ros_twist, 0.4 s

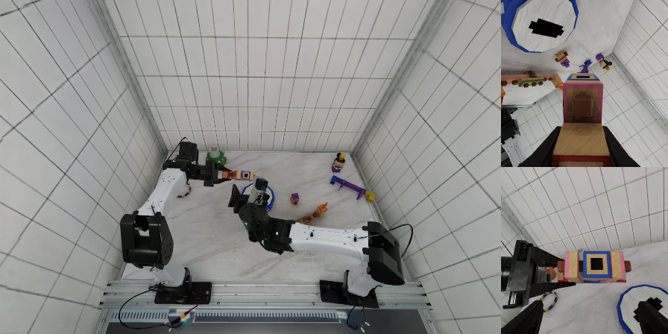R 280 77 294, 97 21 -14, 15 -91 -38, 82. L 376 150 249, 29 -81 -51, 83 -5 56, 31. Camera -129 61 893, 65 0 -76, 0 -100 0

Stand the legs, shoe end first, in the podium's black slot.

right_twist: {linear: {x: 0.001, y: 0.000, z: -0.001}, angular: {x: 0.00, y: 0.00, z: 0.00}}
right_gripper: {position: 0.082}
left_twist: {linear: {x: 0.000, y: 0.000, z: 0.000}, angular: {x: 0.00, y: 0.00, z: 0.00}}
left_gripper: {position: 0.000}
